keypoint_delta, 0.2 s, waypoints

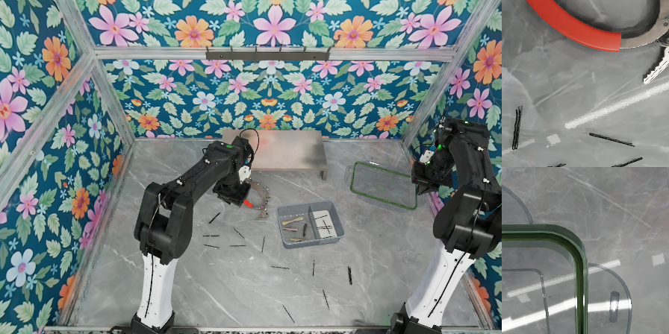R 512 731 499, -1 100 -3, 94 0 -34, 1. L -49 790 495, 7 100 3, 91 -5 -41, 31. Camera 886, 0 78 63, 100 0 0

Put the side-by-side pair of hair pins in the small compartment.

R500500500504500499496500502 L450531502478503475485498503
